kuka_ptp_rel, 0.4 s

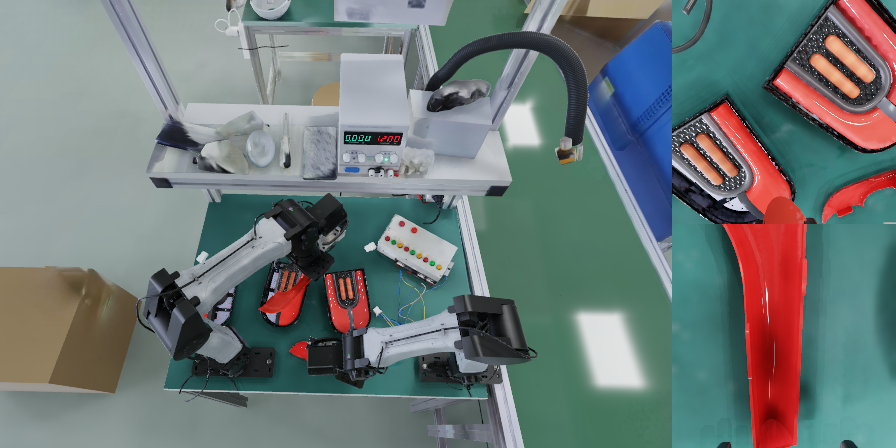R joints 93 96 53 -49 7 22, 5 -17 30, 12 -2 -99, 94 -32 12, 49. L joints -45 84 77 -77 2 -5, 187 86 180, 5 -9 -99, -65 -76 3, 18. Camera -147 31 971, 50 1 -86, 2 -100 1

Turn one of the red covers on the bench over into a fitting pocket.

R: PTP_REL {A1 0.08, A2 1.13, A3 -0.82, A4 1.85, A5 0.16, A6 0.09}
R: GRIP(44.1)
L: GRIP(12.6)
